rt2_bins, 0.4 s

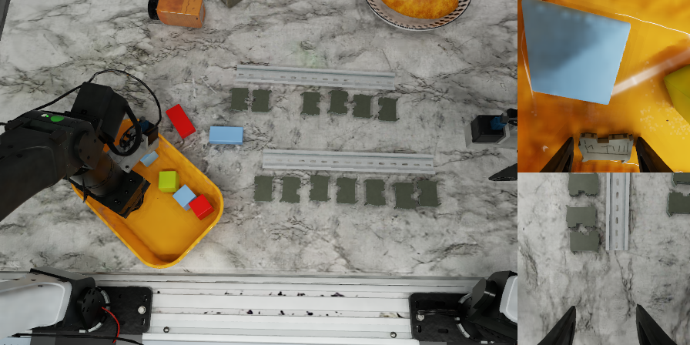R 228 -325 92, 2 39 -92, 100 -3 1, 53. L 188 267 16, -1 3 -100, -50 -87 -2, 57. Camera 7 -6 712, 30 6 -95, 2 -100 -5

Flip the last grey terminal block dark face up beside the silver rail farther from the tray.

0 132 148 137 137 143 102 106 129 125 135 129 128 128 151
